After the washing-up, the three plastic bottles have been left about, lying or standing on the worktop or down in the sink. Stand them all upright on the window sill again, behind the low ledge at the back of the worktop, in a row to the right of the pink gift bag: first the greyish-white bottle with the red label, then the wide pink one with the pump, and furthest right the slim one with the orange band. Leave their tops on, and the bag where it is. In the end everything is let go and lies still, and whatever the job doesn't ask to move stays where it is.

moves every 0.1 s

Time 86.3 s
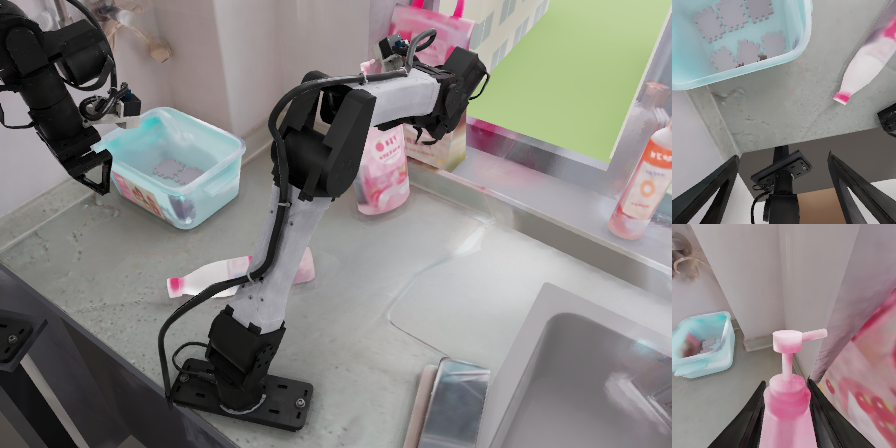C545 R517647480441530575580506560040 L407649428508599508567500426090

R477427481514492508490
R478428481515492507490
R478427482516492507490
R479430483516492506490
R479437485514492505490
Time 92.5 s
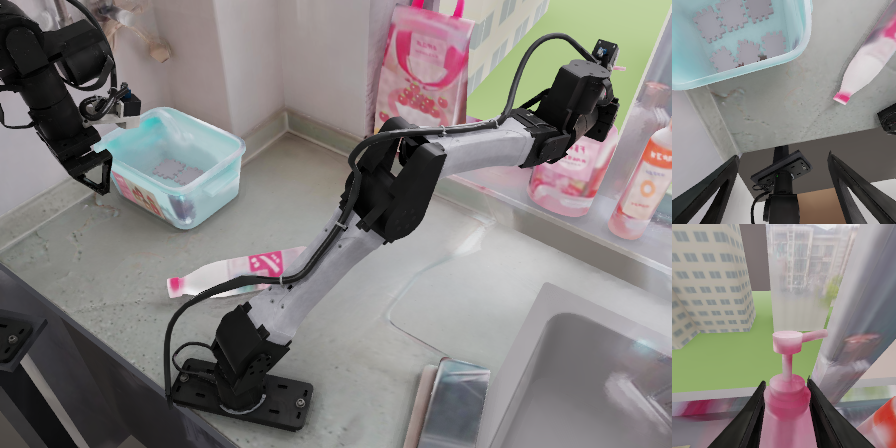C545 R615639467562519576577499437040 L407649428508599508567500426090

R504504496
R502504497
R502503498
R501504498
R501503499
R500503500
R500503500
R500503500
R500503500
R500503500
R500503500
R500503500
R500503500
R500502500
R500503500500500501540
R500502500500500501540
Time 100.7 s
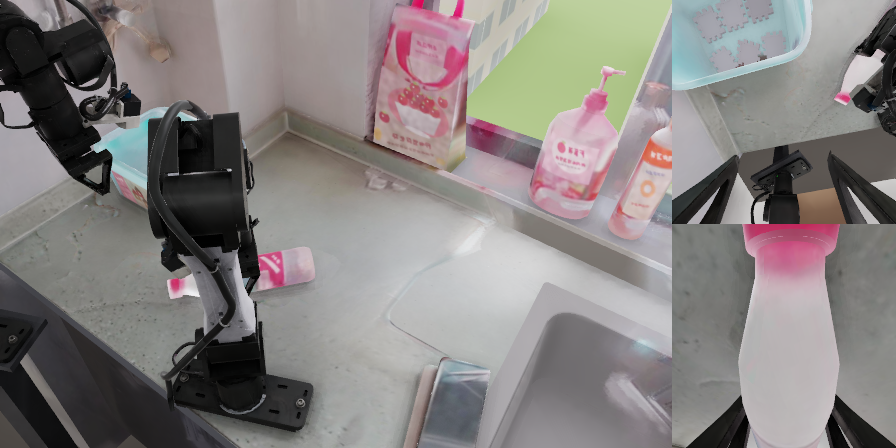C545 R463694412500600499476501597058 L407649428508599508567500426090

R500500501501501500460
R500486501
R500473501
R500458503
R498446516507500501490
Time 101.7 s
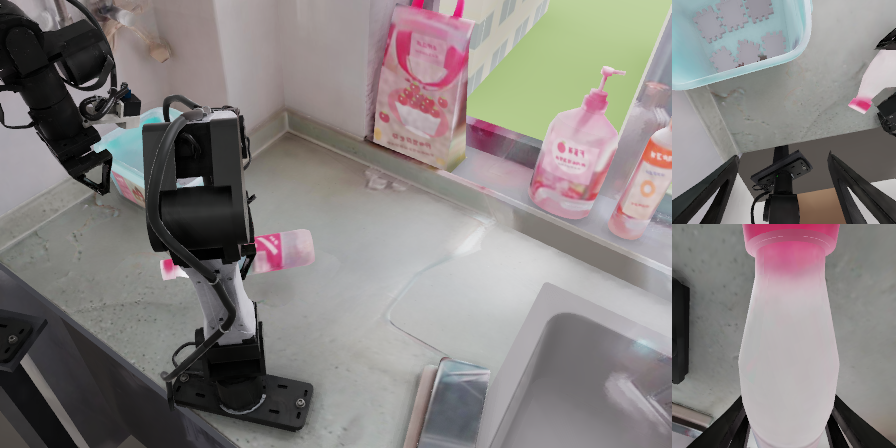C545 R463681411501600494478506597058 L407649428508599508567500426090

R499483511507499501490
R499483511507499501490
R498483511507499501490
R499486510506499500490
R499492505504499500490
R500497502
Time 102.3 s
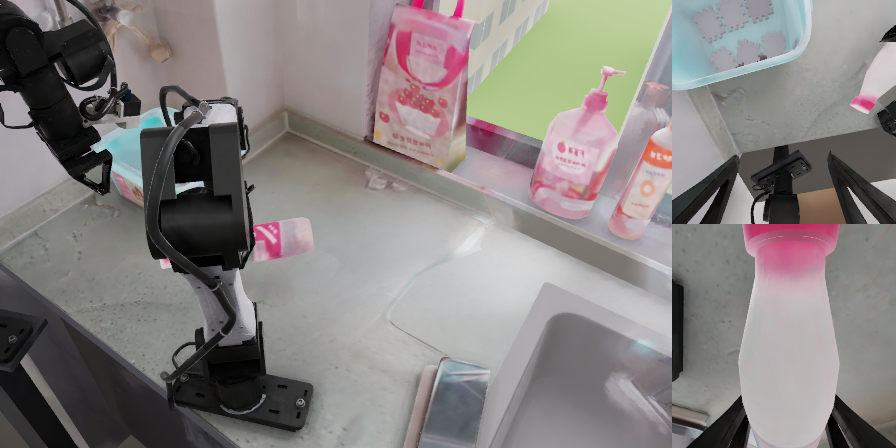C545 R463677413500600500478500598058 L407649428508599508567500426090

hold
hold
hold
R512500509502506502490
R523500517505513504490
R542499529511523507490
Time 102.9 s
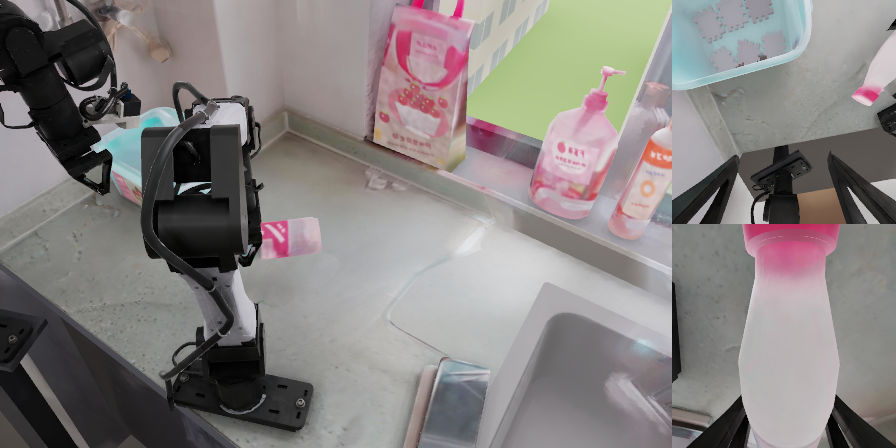C545 R468676416499600504487496599058 L407649428508599508567500426090

R553498537515528509490
R559494541518533510490
R559493543520534512490
R559490545523536513490
R560487545525538515490
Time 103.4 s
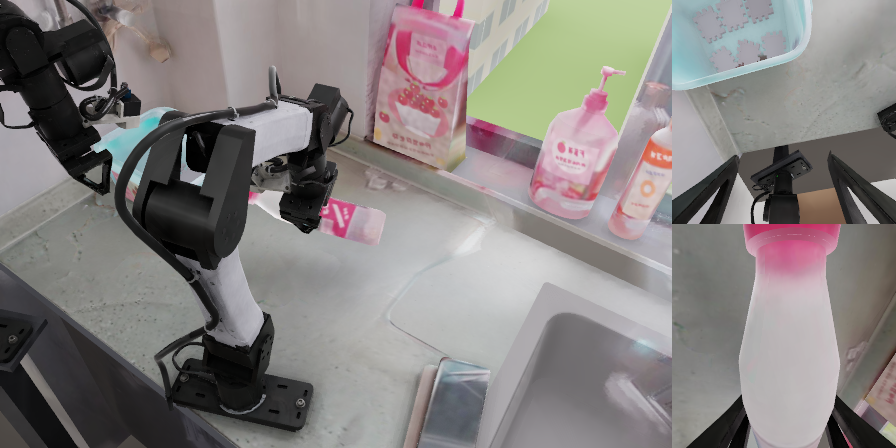C545 R493673431500595532530469590058 L407649428508599508567500426090

R560483545528538517490
R561480545530538519490
R562478541532536522490
R563476538534534523490
R566475530536531524490
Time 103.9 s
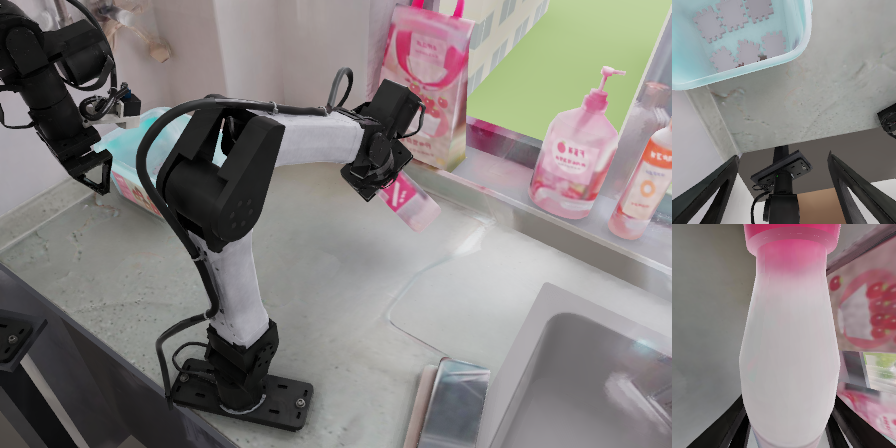C545 R526663450517570569574444538058 L407649428508599508567500426091

R567473524537528525490
R569473514538523525490
R569473508538519525490
R569472508538514525490
R569472511538510525490
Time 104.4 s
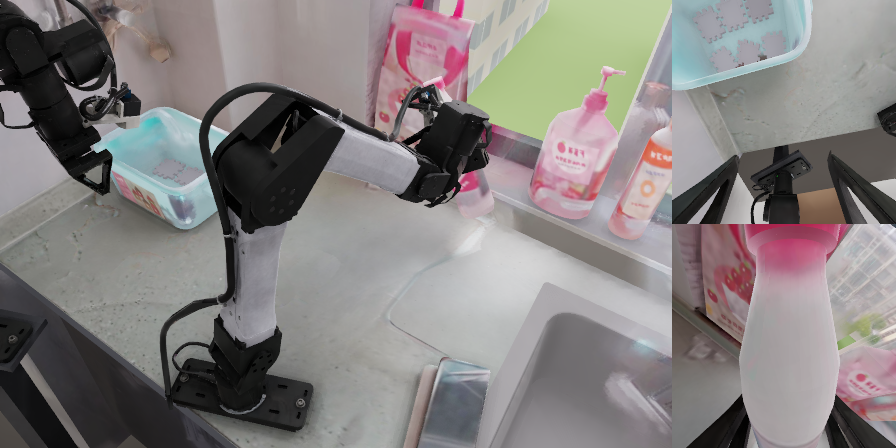C545 R559652454534533588587454483058 L407649428508599508567500426091

R561475529536505527490
R553480544534500528490
R540487553529497528490
R528491557525494526490
R514505547518494521490
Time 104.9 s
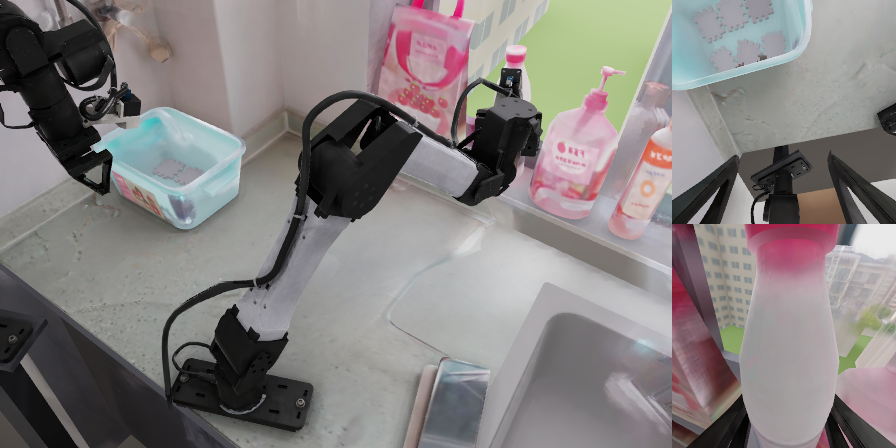C545 R581647472534507594594489466058 L407649428508599508567500426091

R507516535514494515490
R503526517509496510490
R503531507505497507490
R502526502503498504490
R501519500503498502490
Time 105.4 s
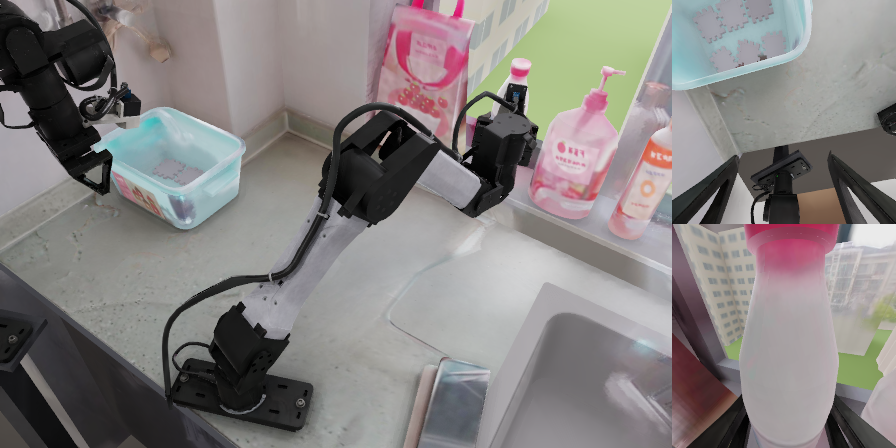C545 R583657479532503595595501468058 L407649428508599508567500426091

R500515500503498500490
R499515499502498500490
R499514499
R498512499
R498508499
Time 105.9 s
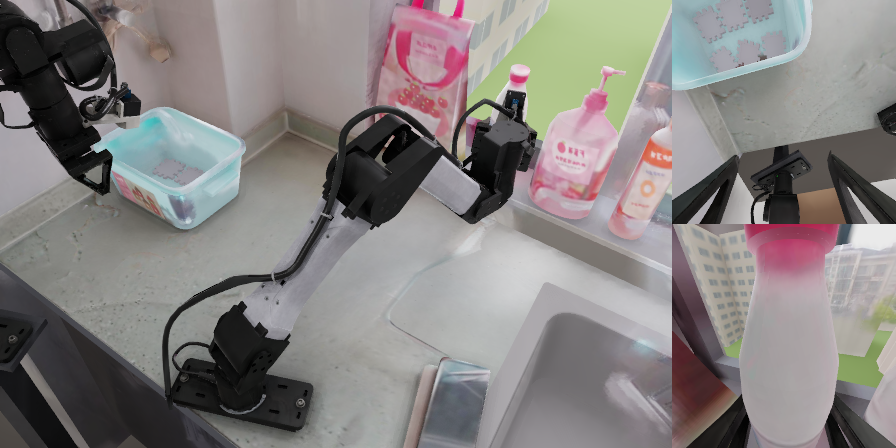C545 R583660479532503595595501468058 L407649428508599508567500426091

R498507499
R498507499
R498507499
R499508498
R499508498
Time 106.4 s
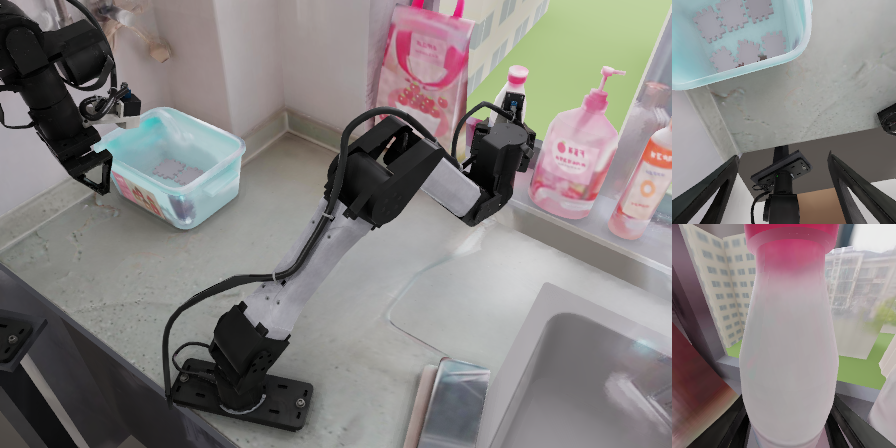C545 R582660479530501595595501470058 L407649428508599508567500426091

R500505498
R501503498
R501503498
R500503498
R500503499
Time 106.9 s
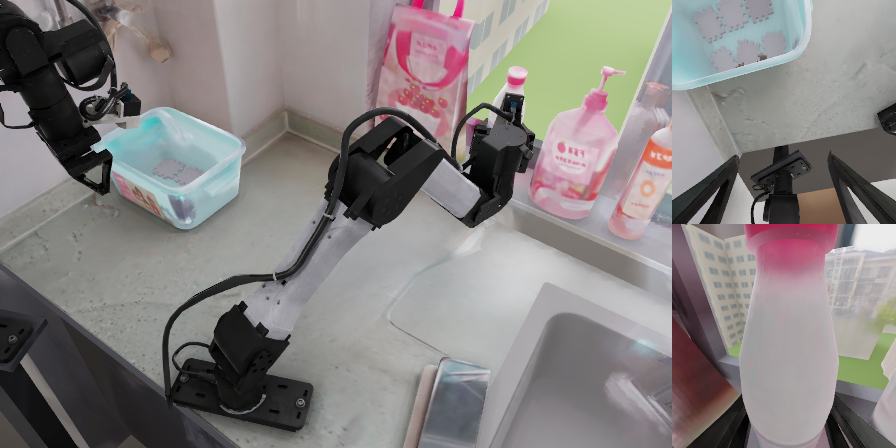C545 R582660479529501596596502471058 L407649428508599508567500426091

R500503499
R500503499
R500503500
R500503500
R500503500
R500503500
R500503500
R500503500
R500503500500500501524
R500502500500500501524
R500503500500500501520
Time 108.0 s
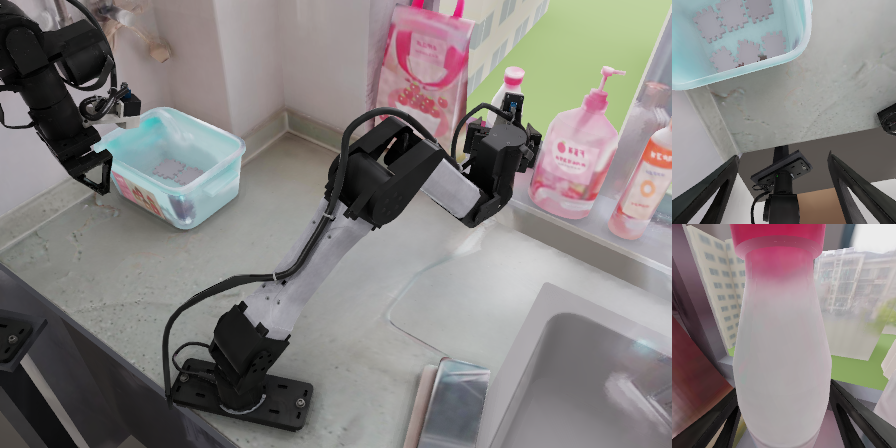C545 R582660479529500596596501471081 L407649428508599508567500426091

R500504500
R500504500
R500504500
R497501486
R494498472
R489490457
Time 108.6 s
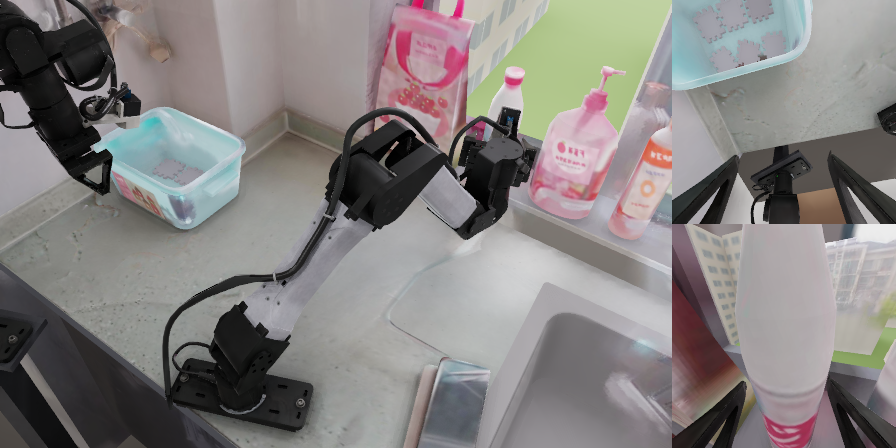C545 R580668474529505595595505470081 L407649428508599508567500426091

R488467449502500497500
R486448447504500494500
R483445448504499494500
R483452453503498495500
R484458459502498496500
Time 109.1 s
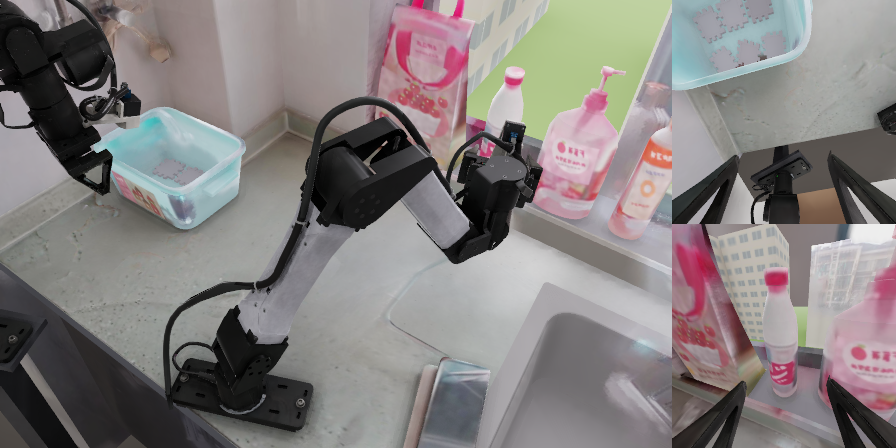C545 R575657452532503595595505468081 L407649428508599508567500426091

R486465470502497496500
R487470479502497496500
R490478489501498497500
R493483495
R496484497
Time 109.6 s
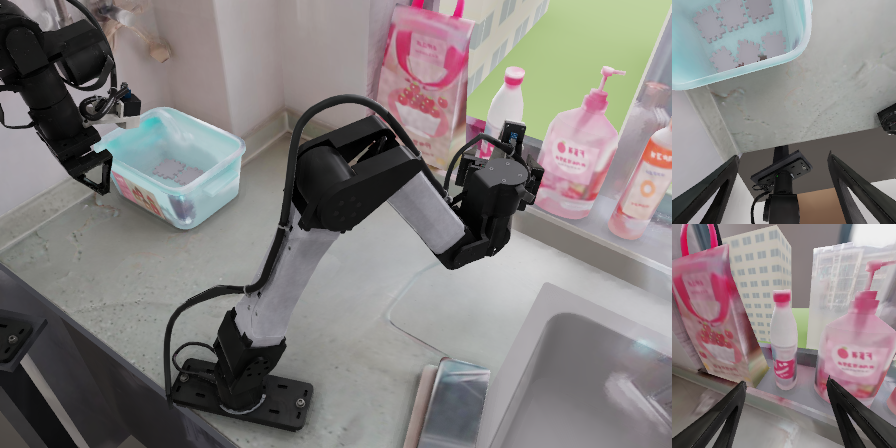C545 R572652446530502595595504470081 L407649428508599508567500426091

R497485497
R497485497
R497485497
R498486498
R499492498
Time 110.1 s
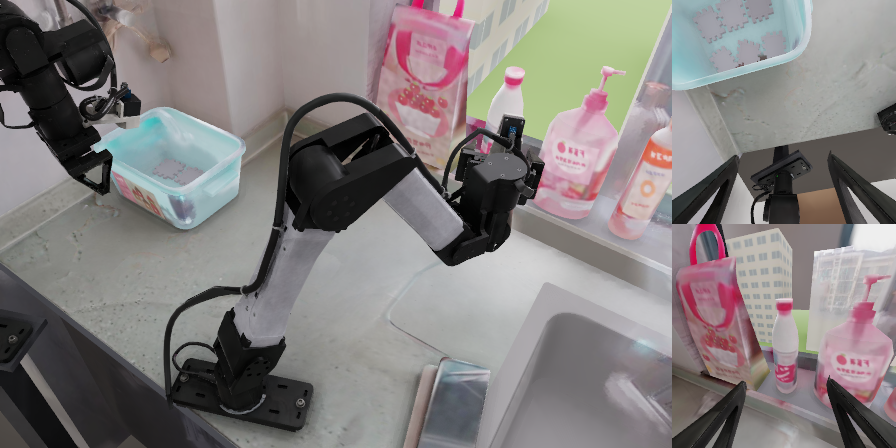C545 R572648446530501595595502470081 L407649428508599508567500426091

R500498499
hold
hold
hold
hold
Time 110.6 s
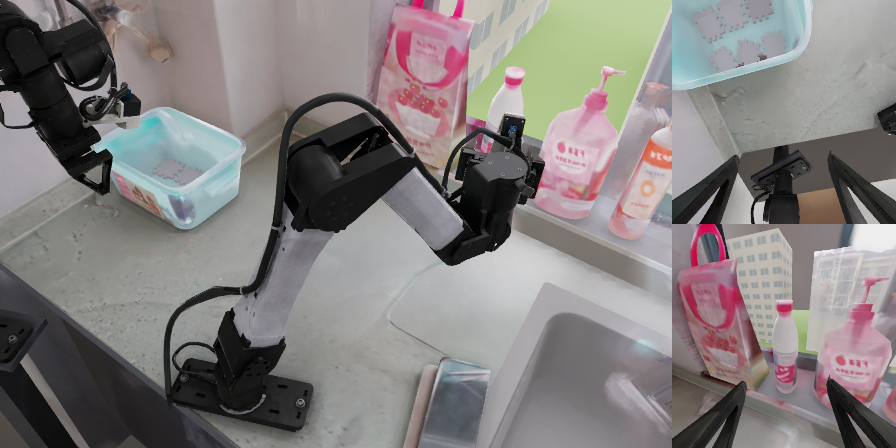C545 R572648445530501595595503470081 L407649428508599508567500426091

hold
hold
hold
hold
hold
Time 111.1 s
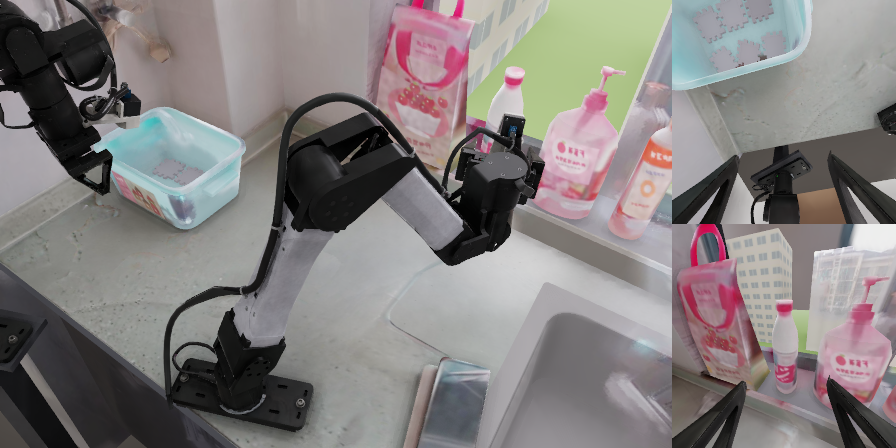C545 R572648445530501595595503470081 L407649428508599508567500426091

hold
hold
hold
hold
hold
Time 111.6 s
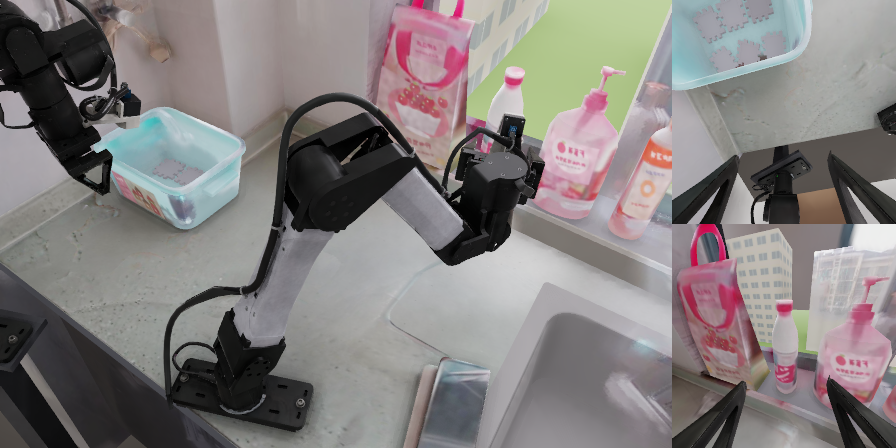C545 R572648445530501595595502470081 L407649428508599508567500426091

done
